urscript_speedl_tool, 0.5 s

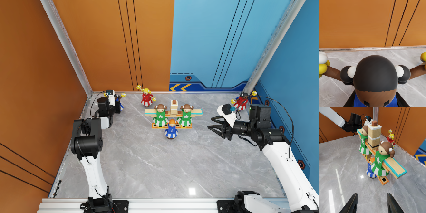R 232 602 408, -79 40 46, 50 -1 87, 45. L -282 790 701, 7 38 92, 100 -3 -7, 40. Camera 883, 0 77 64, 100 0 0

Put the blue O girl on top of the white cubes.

speedl(in_tool([0.000, 0.000, 0.000, 0.00, 0.00, 0.00]), a=5) # right
rq_move(128) # right
speedl(in_tool([0.102, 0.086, -0.086, 0.01, -0.06, 0.00]), a=5) # left
rq_move(255) # left
